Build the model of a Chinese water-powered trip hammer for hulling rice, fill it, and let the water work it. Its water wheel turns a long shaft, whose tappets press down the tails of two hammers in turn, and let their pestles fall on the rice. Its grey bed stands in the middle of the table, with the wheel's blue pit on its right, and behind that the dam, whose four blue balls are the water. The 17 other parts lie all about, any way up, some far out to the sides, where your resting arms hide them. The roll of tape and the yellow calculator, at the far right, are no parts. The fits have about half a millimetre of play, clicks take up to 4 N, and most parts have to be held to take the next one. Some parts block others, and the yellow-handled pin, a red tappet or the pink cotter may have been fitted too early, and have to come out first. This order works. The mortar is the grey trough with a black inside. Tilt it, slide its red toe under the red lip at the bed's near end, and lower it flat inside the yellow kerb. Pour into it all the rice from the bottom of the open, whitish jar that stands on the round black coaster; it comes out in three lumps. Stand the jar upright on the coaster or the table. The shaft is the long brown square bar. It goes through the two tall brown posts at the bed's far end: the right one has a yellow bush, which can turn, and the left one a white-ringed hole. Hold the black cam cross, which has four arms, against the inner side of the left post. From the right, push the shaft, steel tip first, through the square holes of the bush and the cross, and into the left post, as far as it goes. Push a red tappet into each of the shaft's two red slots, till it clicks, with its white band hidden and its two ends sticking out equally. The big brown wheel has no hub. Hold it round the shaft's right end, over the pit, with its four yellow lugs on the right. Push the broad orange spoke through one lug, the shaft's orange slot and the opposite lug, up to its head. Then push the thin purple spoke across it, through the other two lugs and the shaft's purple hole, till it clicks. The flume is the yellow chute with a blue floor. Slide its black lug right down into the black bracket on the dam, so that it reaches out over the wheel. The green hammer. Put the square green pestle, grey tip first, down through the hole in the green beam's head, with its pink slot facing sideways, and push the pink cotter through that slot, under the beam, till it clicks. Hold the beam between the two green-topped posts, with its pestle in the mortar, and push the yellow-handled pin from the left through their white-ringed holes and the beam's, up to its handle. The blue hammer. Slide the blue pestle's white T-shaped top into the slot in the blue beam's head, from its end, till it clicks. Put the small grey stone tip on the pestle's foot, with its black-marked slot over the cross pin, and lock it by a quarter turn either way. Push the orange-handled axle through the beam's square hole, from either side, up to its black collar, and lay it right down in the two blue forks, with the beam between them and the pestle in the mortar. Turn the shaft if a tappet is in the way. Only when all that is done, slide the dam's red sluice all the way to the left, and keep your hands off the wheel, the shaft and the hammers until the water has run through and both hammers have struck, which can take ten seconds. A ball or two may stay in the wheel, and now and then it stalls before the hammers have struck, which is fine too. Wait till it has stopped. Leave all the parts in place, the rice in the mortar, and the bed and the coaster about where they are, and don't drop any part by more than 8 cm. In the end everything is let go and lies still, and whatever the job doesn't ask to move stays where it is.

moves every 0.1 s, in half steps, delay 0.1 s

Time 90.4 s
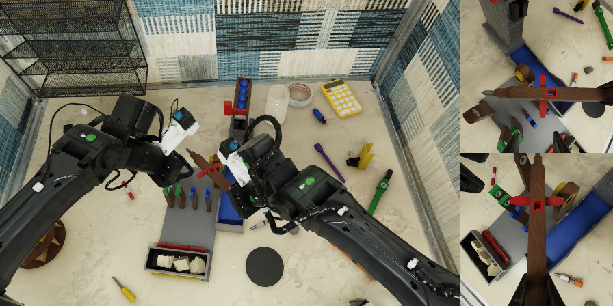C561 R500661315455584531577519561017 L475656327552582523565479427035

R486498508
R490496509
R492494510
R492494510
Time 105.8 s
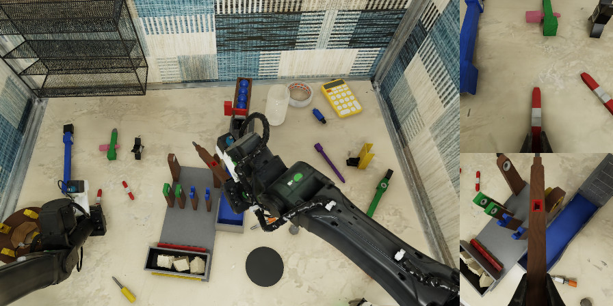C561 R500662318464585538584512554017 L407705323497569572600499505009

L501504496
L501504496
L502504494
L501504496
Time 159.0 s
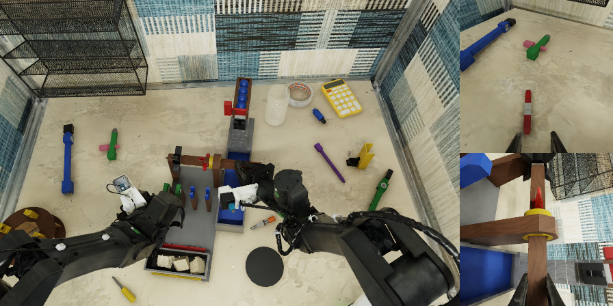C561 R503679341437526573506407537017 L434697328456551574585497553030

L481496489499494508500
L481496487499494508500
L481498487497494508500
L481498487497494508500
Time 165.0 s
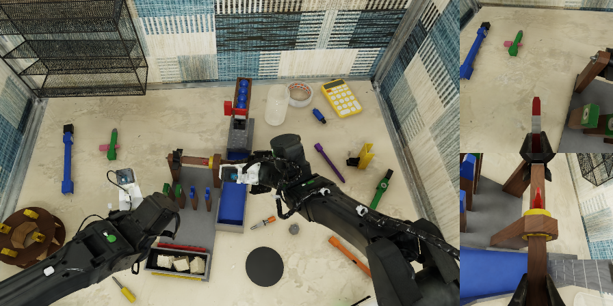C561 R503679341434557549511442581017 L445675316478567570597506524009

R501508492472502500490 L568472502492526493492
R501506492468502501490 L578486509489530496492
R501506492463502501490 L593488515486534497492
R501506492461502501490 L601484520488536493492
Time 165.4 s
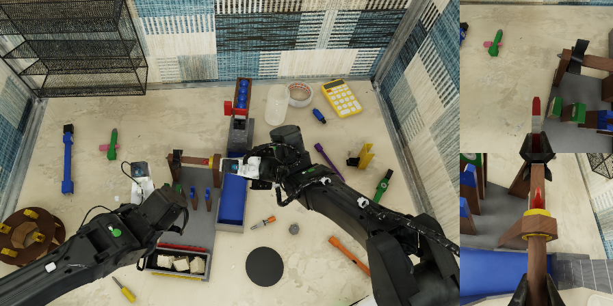C561 R503679341433562541512454588017 L454673317488572568599505513009

R501506492463502501490 L599482522488534493492
R501506492468502501490 L591484519489532494492
R501506492474502501490 L576484513491528495492
R501506492474502501490 L563484508494522493492
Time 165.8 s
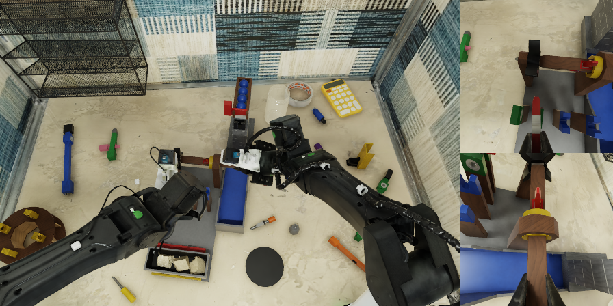C561 R503679341432567530512470595017 L467673321498577564600503499010

R501504492472502500490 L554480509498518495492
R501506492472502500490 L552478511500514494492
R501504492477502500490 L545478510500512494492
R501504492481502499490 L541480509502510494492
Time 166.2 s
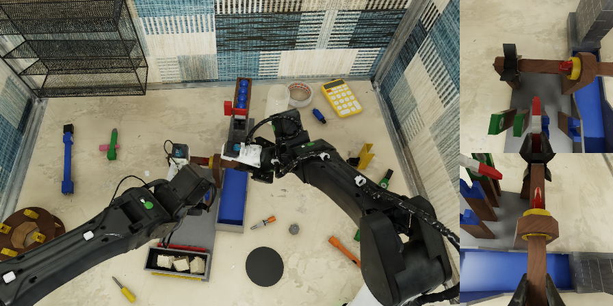C561 R503679341431569522513481597017 L473673323503579561600502493010

R501504492484502498490 L536480507502510494492
R501504492472500500490 L531480503502508494492
R502504490459500502490 L525480501502508494492
R502504490450500503490 L523478500504506495492
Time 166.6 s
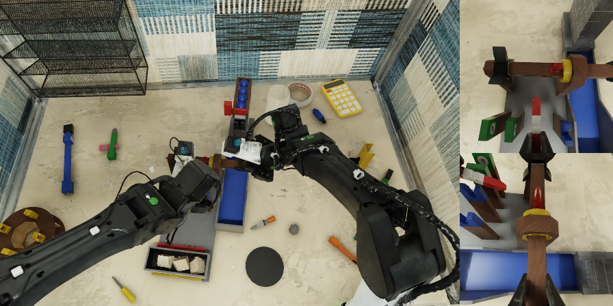C561 R503679341430570515513491599017 L475673324504580560600502491010

R502504488447500504490 L522480499504506495492
R501502485447500504490 L521480501504506495492
R502502484445500503490 L519482501503504497492
R502502490452500502490 L512488502
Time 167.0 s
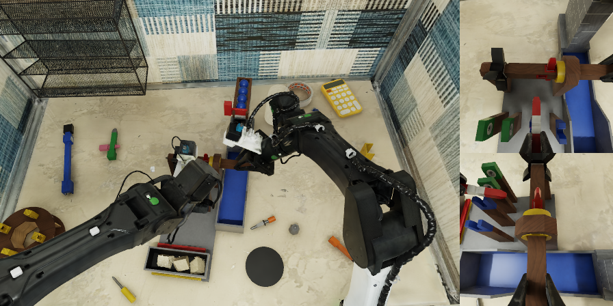C561 R503679341427569497513518598017 L477672324506579561599501489010

R501502496461500503490 L506494500
R501502496475500499490
R501502496487500500490 L498504499
R501502496
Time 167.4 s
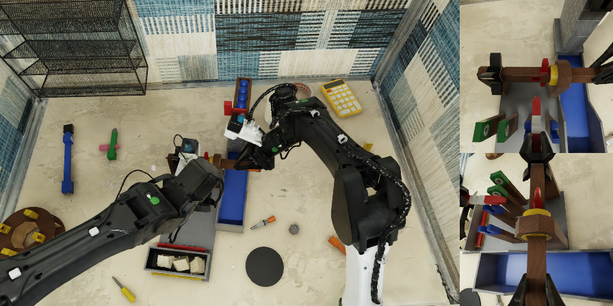C561 R503679341426565484512536592017 L478670324507579561599500488010

R501502496
R501504496
R501504496
R501502498
hold
L499502508
L500504517
L501504522
L502500522
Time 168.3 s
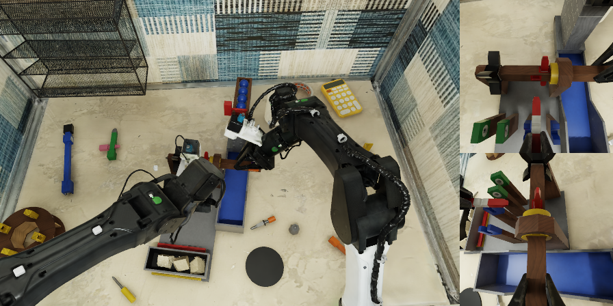C561 R503679341426565484512537592017 L478672324507579560599501488010

L502496522
L499496525504498495492
L500498528504498495492
L501498526502498494492
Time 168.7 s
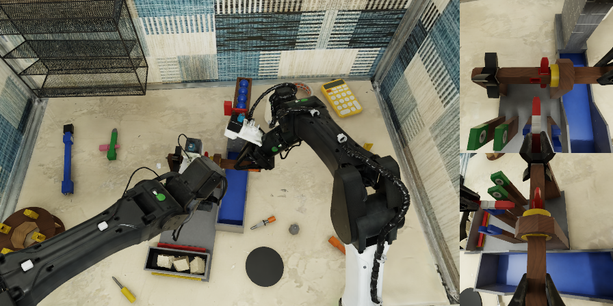C561 R503679341426565483512537592017 L478673326506580560599502488010

L502496522502500494492
L502492518502500494492
L503488514505500493492
L503488514504498495492
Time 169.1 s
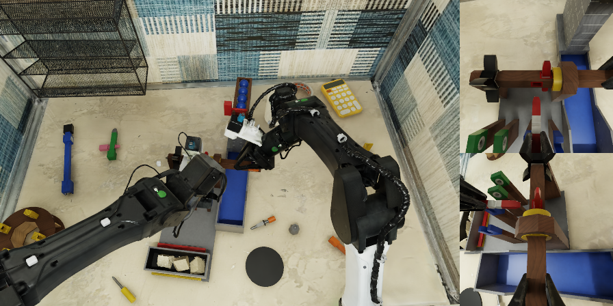C561 R503679341426565483512537592017 L478674327505580560599502488010

L501488513502498494492
L502490511502498494492
L501494509
L500498506
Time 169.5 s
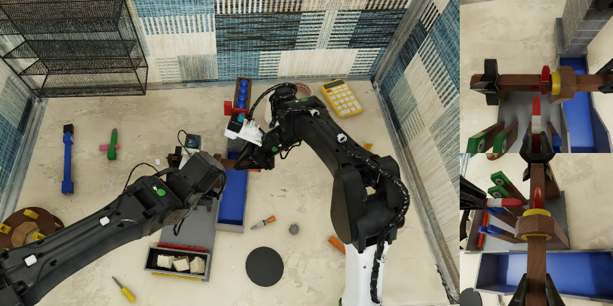C561 R503679341426565483512537592017 L479673328506579561599501488010

hold
hold
hold
hold
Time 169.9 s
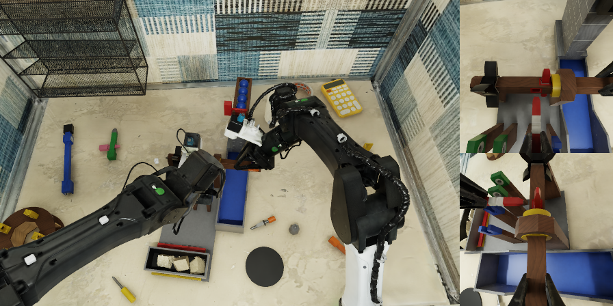C561 R503679341426565483512537592017 L479673329507579561599500488010

hold
L500500504
L502502511
L502502511
L503502514
L501504513
L503504514
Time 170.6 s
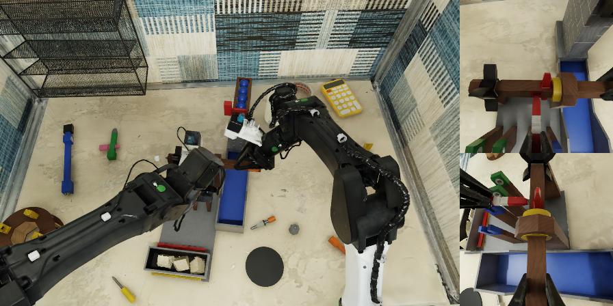C561 R503679341426565483512537592017 L479673331507579561599500489010

L501506515
L503502510
L502500505
hold
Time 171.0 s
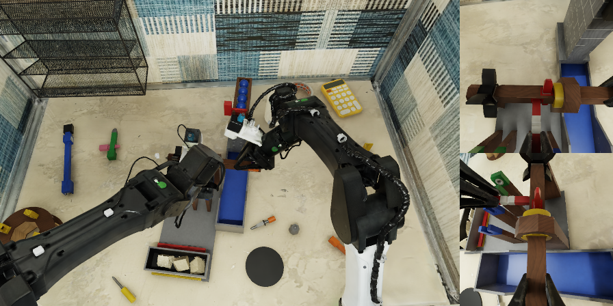C561 R503679341426565483512537592017 L479674332507579561599500489010

hold
L505502510
L506506517502502501492
L506508524
L506508524
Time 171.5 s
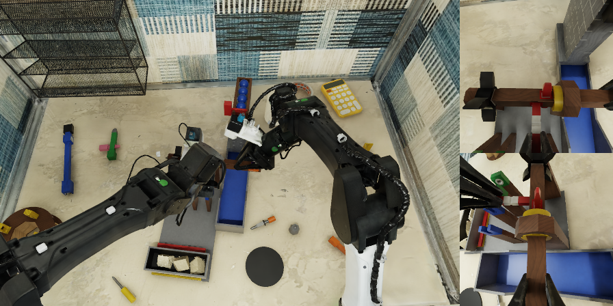C561 R503679341426565483512537592017 L479674334507579561599500489010

L507510528
L507512528
L504508523
L506508519
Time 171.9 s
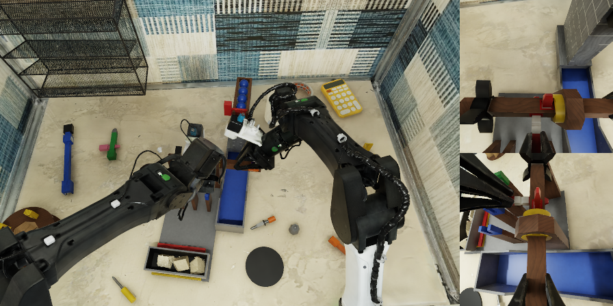C561 R503679341426565483512537592017 L479676337507579561599500488010

L506508519
L506508519
L503508520
L503508520
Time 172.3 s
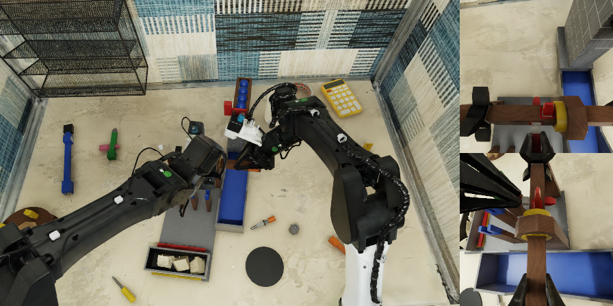C561 R503679341426565483512537592017 L480676339507579561599500488010

L502506518
L503504514
L503504510
L502502507
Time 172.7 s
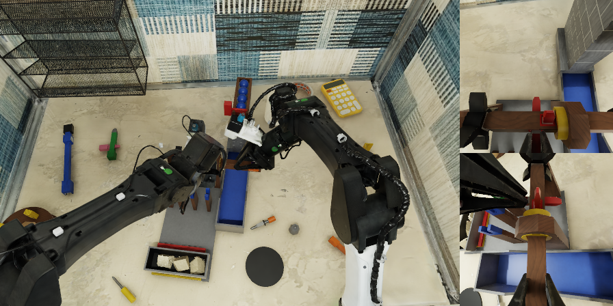C561 R503679341426565483512537592017 L480677340507579561599500488010

L502502507
L502502507
L502502507
hold
hold
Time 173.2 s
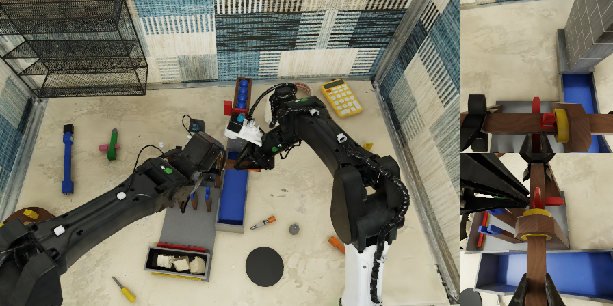C561 R503679341426565483512537592017 L480677341507579561599500488010

hold
L501500503503498499514
L501500503503498499508
L501500503503498499506
L503500503
L503500503
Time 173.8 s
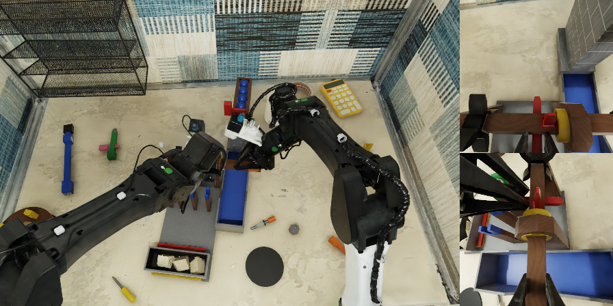C561 R503679341426565483512537592017 L480677341507579561599501488018

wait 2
L500492489500500500500
L496484475497500501500
L488462457
L477440440
L473438441
L446446438494502504500
L420470439489502507500
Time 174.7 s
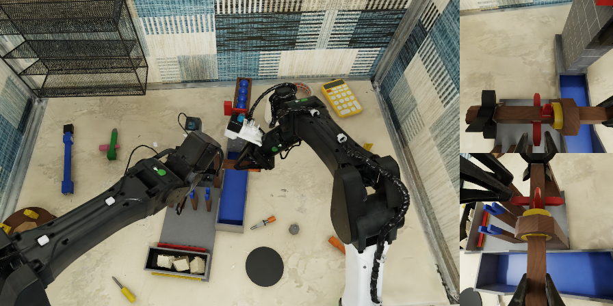C561 R503679341426565483512537592017 L479670338509577563599498488018

L405490435483504511500
L396492436481506510500
L398490437481506510500
L401490433482508508500
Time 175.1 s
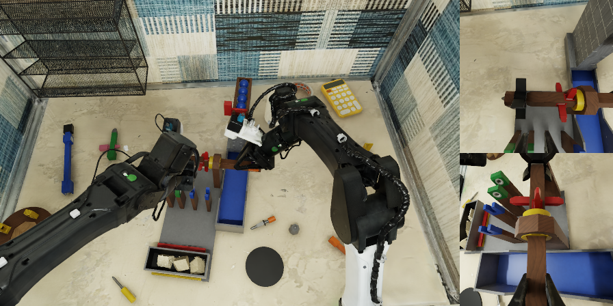C561 R503679341426565483512537592017 L467666334508579561599498489018

L430496440484508509500
R499502504510500497490 L431500438482510508500
R497502509518500496490 L426502436482510508500
R496502511525502496490 L407500429479508509500
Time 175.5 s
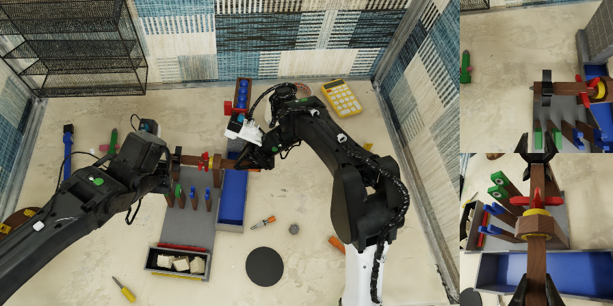C561 R503679341426565484512537592017 L456664331508580559599498488018

R496502511525502496490 L429498438482508508500
R497502508523500496490 L436498436483510506500
R497502501518500496490 L431504432481512506500
R498502495518500496490 L412504427478510507500
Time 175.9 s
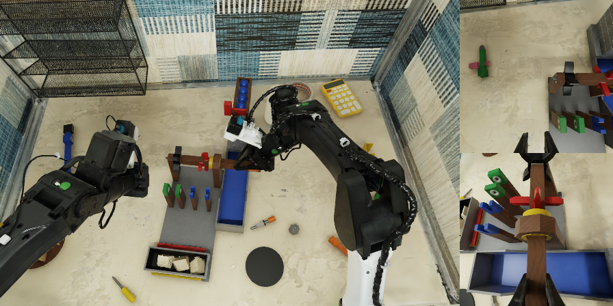C561 R503679341427567488512530595017 L445661327508582557599499488018

R498502495514500497490 L407496427481508506500
R497502497510500497490 L420498428482510504500
R498502495 L435506429482512504500
R498502495 L450510433480512503500
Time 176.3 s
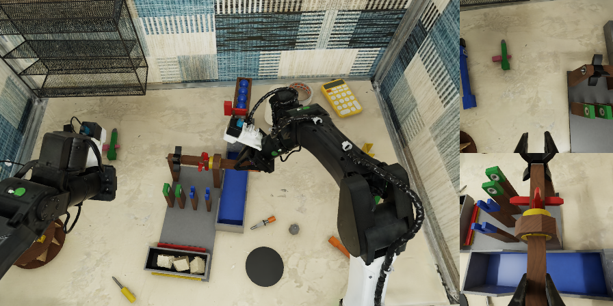C561 R503679341427568492512525596017 L430658324506583556600500490018

R498502495 L463510439482510502500
R498502495 L469510446485506501500
R498502495 L476506450487504500500
R498502495 L481504453487504500500
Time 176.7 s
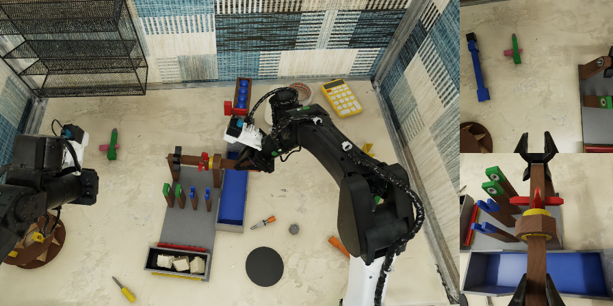C561 R503679341427568492512525596017 L422657321504584554600501491018

R498502495 L487506455487504500500
R498502495 L489504455489502500500
R498502495 L488500457490502498500
R498502495 L486498458492502499500
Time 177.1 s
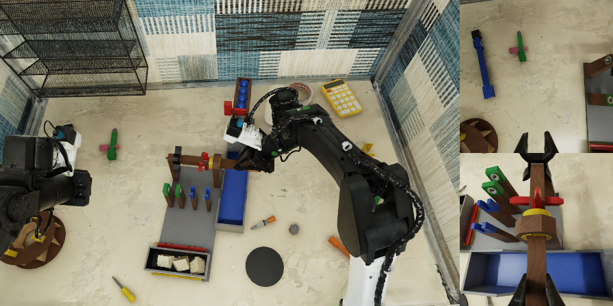C561 R503679341427568492512525596017 L419657321503585553600501492018

R498502495 L489498460492502499500
R498502495 L497500461492504497500
R498502495 L506500462491504497500
R498502495 L506502462491504497500
